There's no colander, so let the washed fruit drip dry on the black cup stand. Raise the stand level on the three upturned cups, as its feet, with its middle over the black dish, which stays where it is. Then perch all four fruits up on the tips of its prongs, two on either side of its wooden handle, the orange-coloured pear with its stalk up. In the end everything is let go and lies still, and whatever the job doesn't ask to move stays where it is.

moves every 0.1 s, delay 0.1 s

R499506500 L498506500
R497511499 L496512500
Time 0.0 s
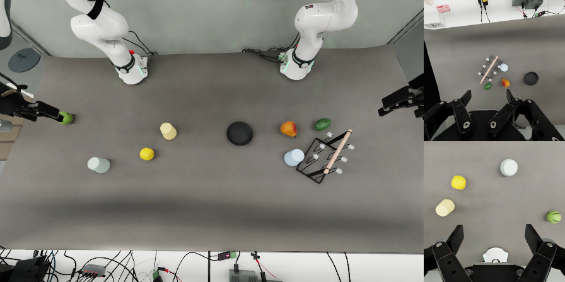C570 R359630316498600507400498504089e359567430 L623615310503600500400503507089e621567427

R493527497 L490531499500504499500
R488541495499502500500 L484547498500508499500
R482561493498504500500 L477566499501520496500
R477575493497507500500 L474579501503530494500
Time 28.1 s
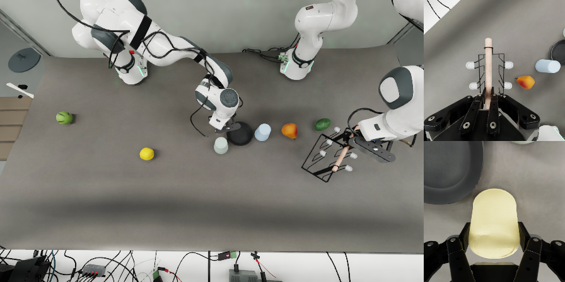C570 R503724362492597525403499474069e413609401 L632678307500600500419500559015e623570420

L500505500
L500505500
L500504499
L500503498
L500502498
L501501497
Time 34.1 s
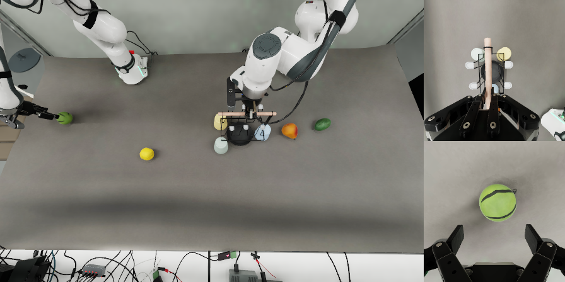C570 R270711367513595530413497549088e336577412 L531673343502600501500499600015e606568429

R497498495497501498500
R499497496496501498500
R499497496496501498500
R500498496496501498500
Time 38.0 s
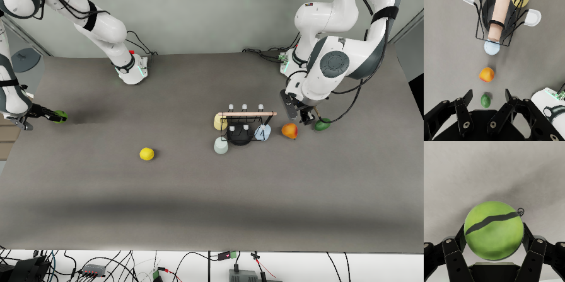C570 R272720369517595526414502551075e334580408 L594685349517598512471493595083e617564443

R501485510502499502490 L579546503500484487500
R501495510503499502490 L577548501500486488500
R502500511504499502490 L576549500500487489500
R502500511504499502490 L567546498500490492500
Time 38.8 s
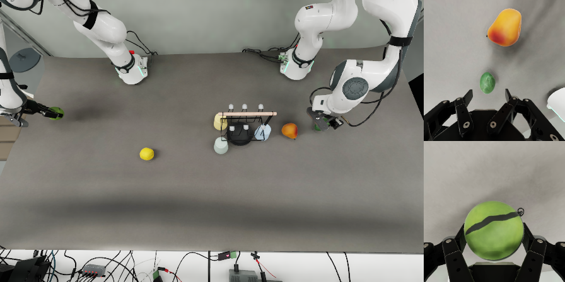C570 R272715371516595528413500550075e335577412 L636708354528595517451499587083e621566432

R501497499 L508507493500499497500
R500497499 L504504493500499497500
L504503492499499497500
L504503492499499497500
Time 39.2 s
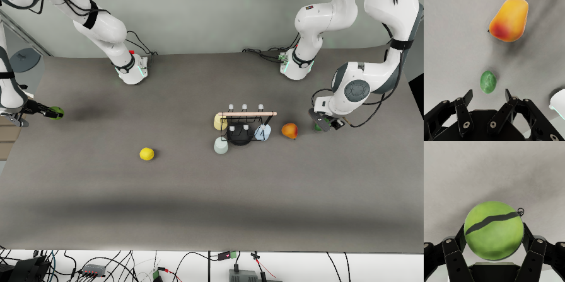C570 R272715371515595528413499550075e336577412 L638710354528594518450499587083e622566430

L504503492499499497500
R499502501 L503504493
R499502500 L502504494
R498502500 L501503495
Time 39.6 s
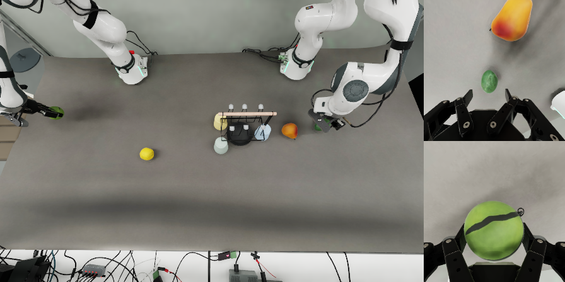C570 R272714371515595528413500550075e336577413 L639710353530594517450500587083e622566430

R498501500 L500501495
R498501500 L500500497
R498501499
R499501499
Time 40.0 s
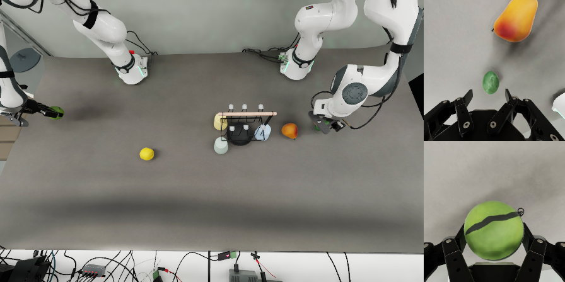C570 R272714371515595528413500550075e336577413 L639711352530594517449501586083e622567428

R499501499 L500498502
L500498502
L500498502
L501498502
L501498502
L501498502
L501498502
L500498502
L500498502
L502504503
L505509504499500502500
L509525507498500503500
L513541509497500505500
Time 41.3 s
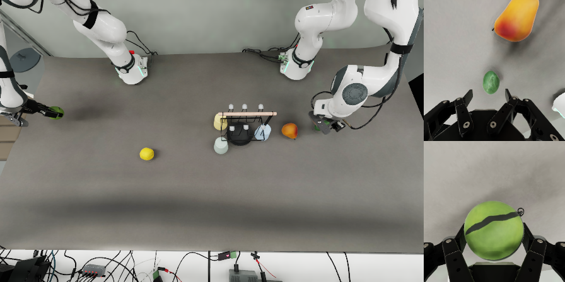C570 R272714371515595527413500550075e336577413 L639712352530594517449501586083e622567427

L514553511498501505500
L514558511499500504500
L510551508
L506542505
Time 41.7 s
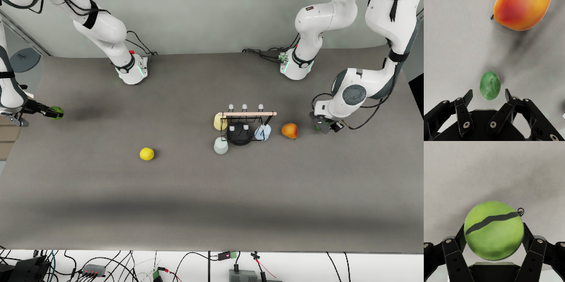C570 R272715371515595528413499550075e336577413 L644722355528595515450501587083e624569422

L502528502
L501516498
L501508496499500501460
L501504495498500500460
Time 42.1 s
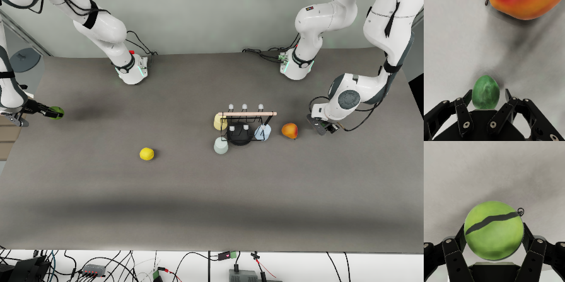C570 R272715371515595528413499550075e336577413 L645730357527595516450499586083e625572415

L502504495498500500460
L501504495499500500460
L501504497499500501460
L500505498500500501460
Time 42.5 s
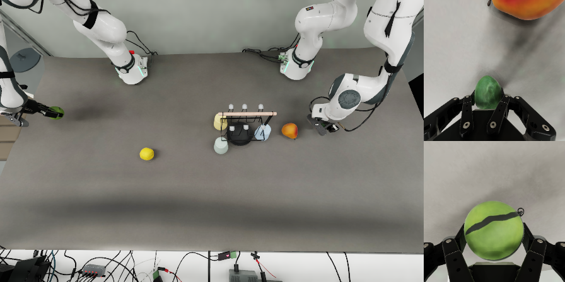C570 R272715371515595528413499550075e336577413 L645730356527595515450500586059e626572415

L499504499500500500460
L498504499
L498502499
L498502499
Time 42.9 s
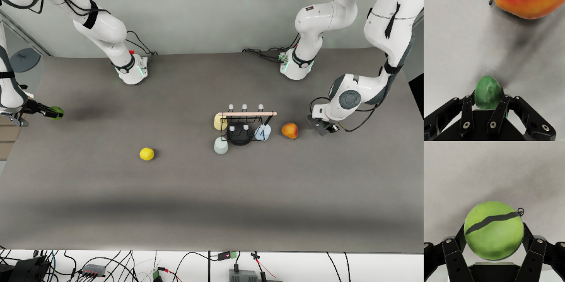C570 R272715371515595528413499550075e336577413 L645731356526595515449501586059e626572414

L499502500
L499499500
L498496500
L498496500
L498496500
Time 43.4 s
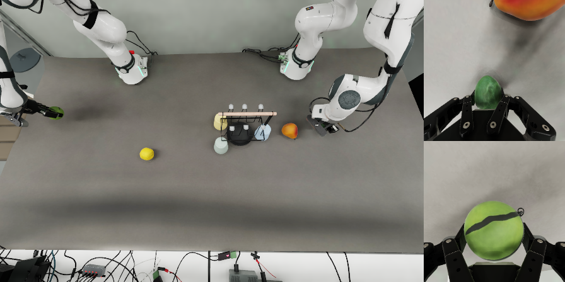C570 R272715371515595527413499550075e336577413 L645731355527595514450501587059e625572414

L499489501
L500483502
L500467502
L499451503
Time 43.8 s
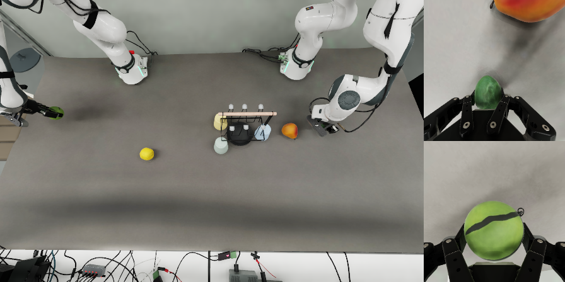C570 R272715371515595527413499550075e336577413 L645730355527595515450501587059e625572415

L498446504
L498447505
L497460508
L496474511500501503490
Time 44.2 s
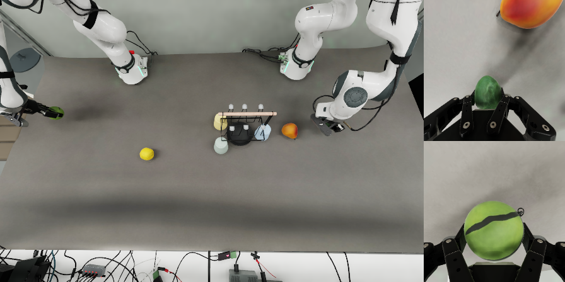C570 R272715371515595528413499550075e336577413 L646720352529595515449502586059e624569421

L495485513501501503490
L495491515502501504490
L495492515502501503490
L495492514502501503490
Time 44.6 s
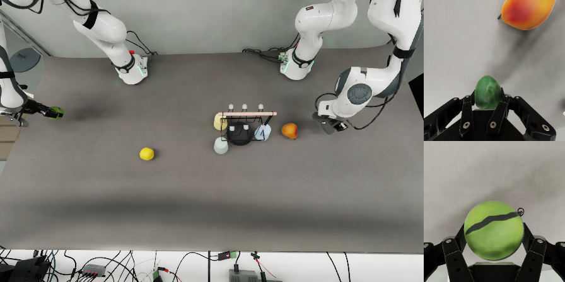C570 R272715371515595528413499550075e336577413 L646717352529595514449502586059e624568425

L496491511
L498490508
L500491504
L501494502
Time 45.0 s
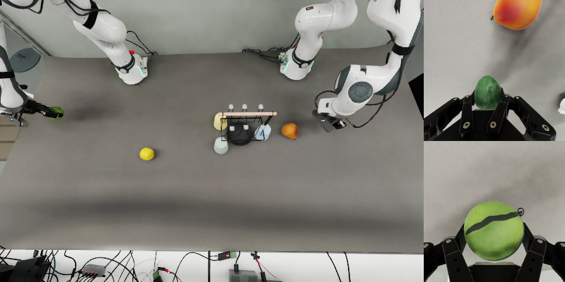C570 R272715371515595528413499550075e336577413 L644716355527595516450500586059e624567427

L501498500
L501502499
L501504498
L501504498
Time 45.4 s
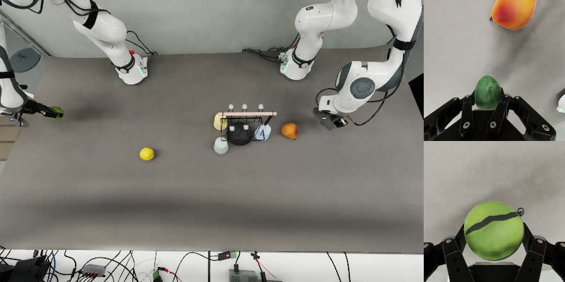C570 R272715371515595528413499550075e336577413 L644714356527595515450500587059e623566430

L501504497
L500504497
L500504497
L500504497
L500504497
L500503497
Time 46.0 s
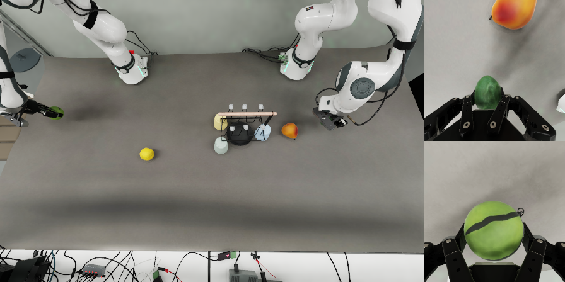C570 R272715371515595528413499550075e336577413 L645714356527595515450500587059e624566430

L500502496
L501501495
L501500495
L500500496
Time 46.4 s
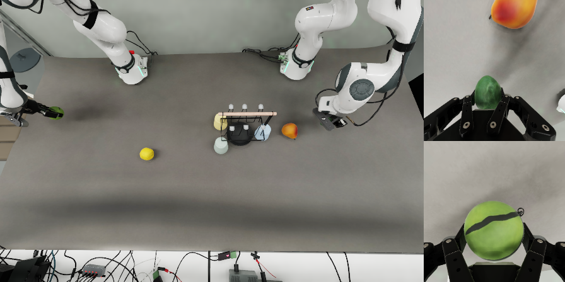C570 R272715371515595528413499550075e336577413 L645715356527595516450500587059e624567429

L500500498
hold
hold
hold
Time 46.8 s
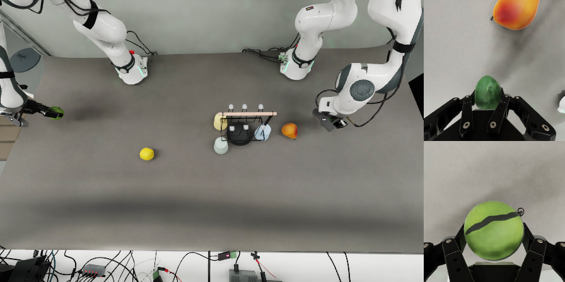C570 R272715371515595528413499550075e336577413 L645715355526595515450500587059e624567429

L495496502
L490493504
L474484508499498500490
L460475513498496501490
L441462521496491500490
L429450528494487500490
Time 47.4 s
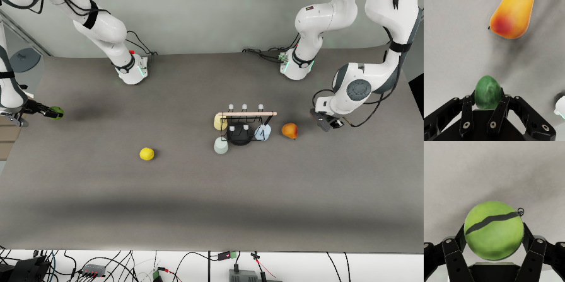C570 R272715371515595528413499550075e336577413 L638714355524596515449499586059e622566431

L421443535492481500490
L419440540490478501490
L422441542490475501490
L425444541490474502490
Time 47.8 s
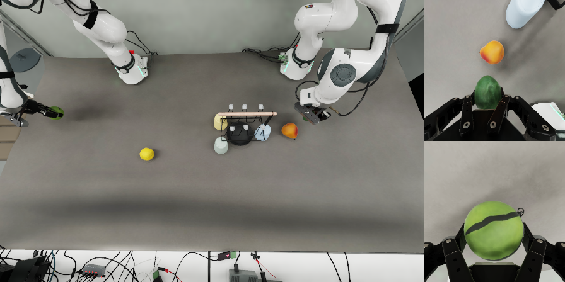C570 R272715371515595528413499550075e336577413 L613700360520597513435503576058e618564445

L427446540490473502490
L428449538490473503490
L428451535491473503490
L429451531492473503490
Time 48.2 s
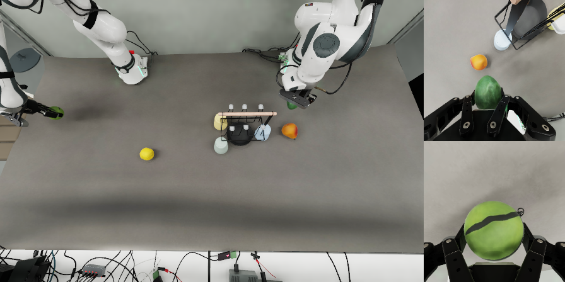C570 R272715371515595528413499550075e336577413 L588686368514599509418507556058e618565462

L429453524494474503490
L428456518495475504490
L427462510495475504490
L426467503496475504490
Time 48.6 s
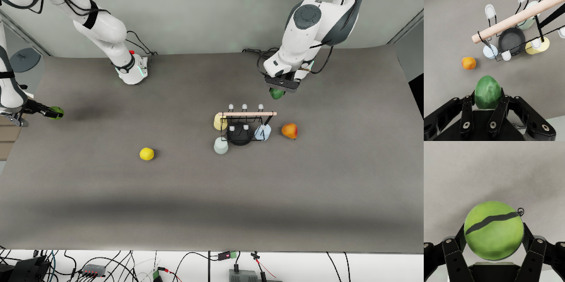C570 R272715371515595528413499550075e336577413 L565674374508600503406506534058e617566469

L426474495498476504490
L426481489500478504490
L428489480502481504490
L429494472502484503490
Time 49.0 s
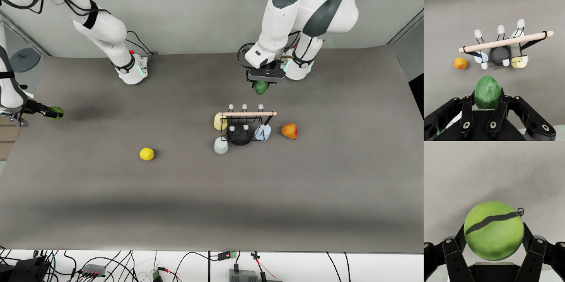C570 R272715371515595528413499550075e336577413 L543665373503600498401503513058e614566464

L439504465502489502490
L449512461501492500490
L466524463501495499490
L480532466500496498490
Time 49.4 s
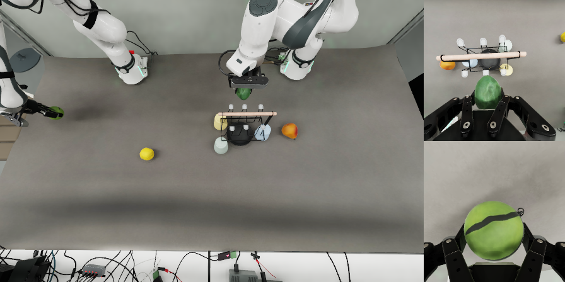C570 R272715371515595528413499550075e336577413 L526666366499600500400499504058e609565448

L491530474500497498490
L498524481499498498490
L501512488498498497490
L502502492497498497490
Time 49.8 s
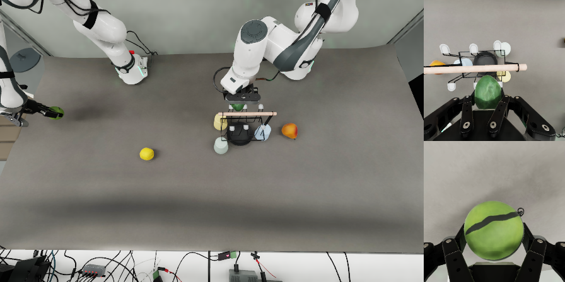C570 R272715371515595528413499550075e336577413 L522675359498600503400498502058e606567434

L503496494496498497490
L503495495496498497490
L503496496496498497490
L504497497497498497490
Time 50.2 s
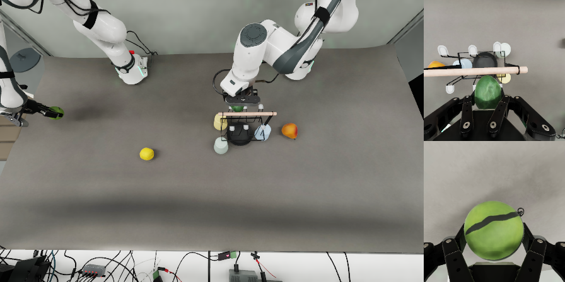C570 R272715371515595528413499550075e336577413 L521676358498600502400498502058e606567433

L503497498497499498490
L502498499
L502498500
L502498501
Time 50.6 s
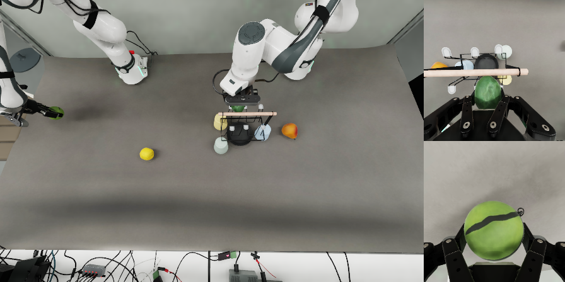C570 R272715371515595528413499550075e336577413 L522676357500600500400500501058e606567433

L501498501
L501498501
L502498501
L502499501
L502499501
L502500501
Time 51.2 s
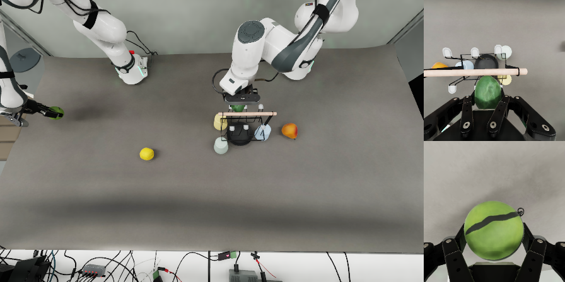C570 R272715371515595528413499550075e336577413 L522675357500600499400500501058e606567433

L502501501
L503502501
L503502501
R507498499 L502505500
R513496498 L501507499
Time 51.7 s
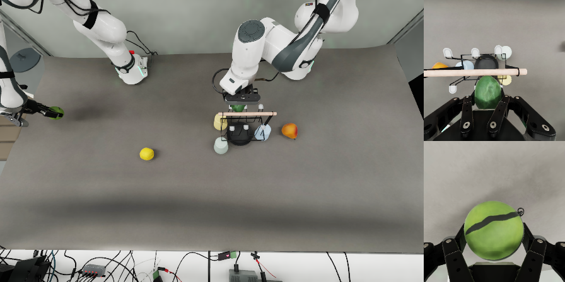C570 R272715371515595528413499550075e336577413 L522675357500600499400500501058e606567433

R533491496499500500490 L500509499
R552485495498499500490 L499510499
R579476493496497499490 L498509498
R600468494495494498490 L497507498
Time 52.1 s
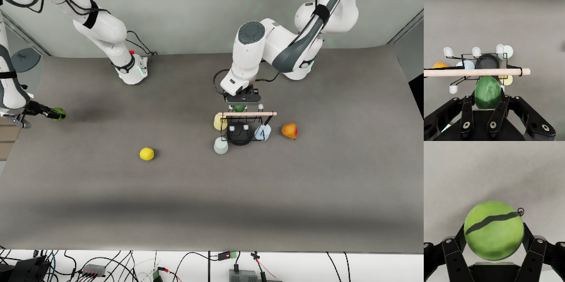C570 R278714369516595528412501548075e338576414 L523676357501600500400501501058e606567433

R613462496492489497490 L496506497500500500525
R617460499490486496490 L496506497500500501525
R616460502487481495490 L495506498500500501525
R614462504485479495490 L495506498501500501519
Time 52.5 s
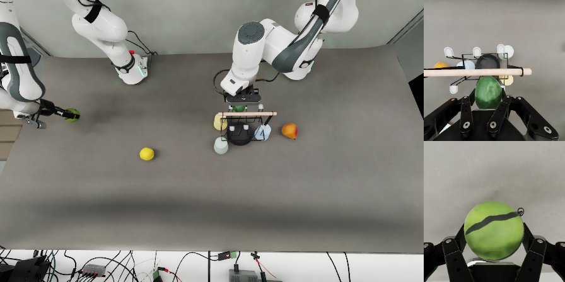C570 R308705363518595524408508537075e347569428 L523676357501600499400501501071e606567433

R613465503482476494490 L496500498501500501505
R613467501480474493490 L497493498
R613470498479473492490 L497476498
R611471497478472493490 L497460499
